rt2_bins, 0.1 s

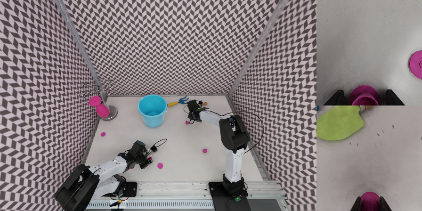R 475 -208 51, 51 -25 -82, -43 -90 1, 23. L 173 141 14, 28 -48 -83, -87 -50 -1, 50. Camera -102 65 887, 64 2 -77, 0 -100 -2

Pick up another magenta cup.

0 128 128 128 128 128 128 211 128 128 128 128 128 128 133
